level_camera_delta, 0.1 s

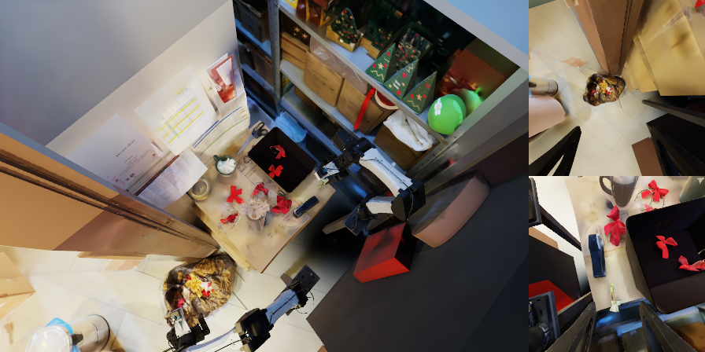R 251 1195 335, -49 82 -29, -49 1 87, 57. L -288 1230 -230, -19 87 46, 92 -1 40, 95. Camera 1351, 0 96 27, 100 0 0

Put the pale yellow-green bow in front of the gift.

R528542513500500500497 L500500500500500500500
